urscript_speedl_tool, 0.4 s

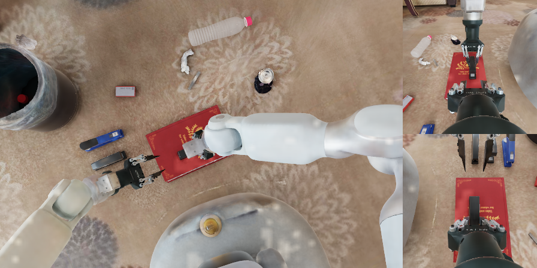R -10 1048 26, -24 97 -10, -39 0 92, 30. L -125 979 -23, 65 71 27, 39 0 -92, 45. Camera 1120, 1 100 7, 100 -1 0

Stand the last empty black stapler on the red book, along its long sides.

speedl(in_tool([0.007, 0.000, -0.013, 0.00, 0.00, 0.00]), a=5) # right
rq_move(139) # right
speedl(in_tool([0.004, -0.004, 0.069, 0.00, 0.00, 0.00]), a=5) # left
rq_move(140) # left
